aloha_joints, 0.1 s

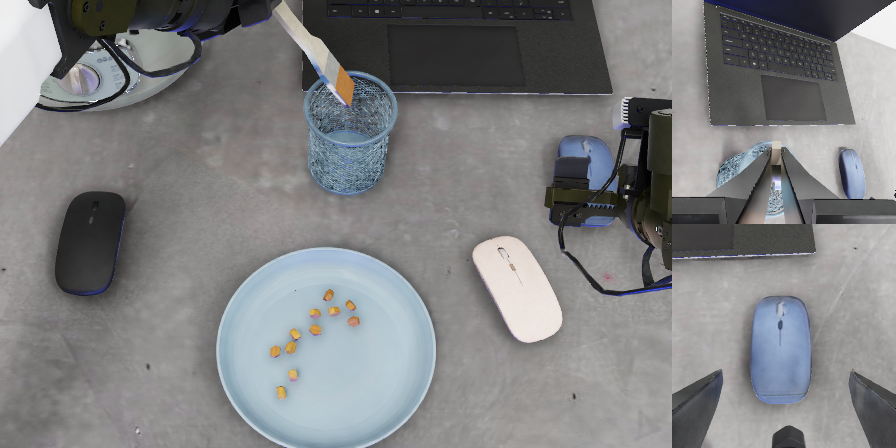R joints 4 92 52 -5 5 6, 427 -289 78, 68 -5 -73, -7 -100 0, 80. L joints -24 117 113 -35 13 -32, 513 34 227, 58 -51 -63, -15 -83 54, 4. Camera 5 3 727, 51 -4 -86, -1 -100 3
[-0.414, 2.041, 1.975, -0.610, 0.231, -0.556, 0.05, 0.073, 1.602, 0.915, -0.093, 0.094, 0.101, 0.90]

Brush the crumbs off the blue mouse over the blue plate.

[-0.414, 2.041, 1.975, -0.610, 0.231, -0.557, 0.00, 0.073, 1.600, 0.926, -0.100, 0.093, 0.101, 0.91]
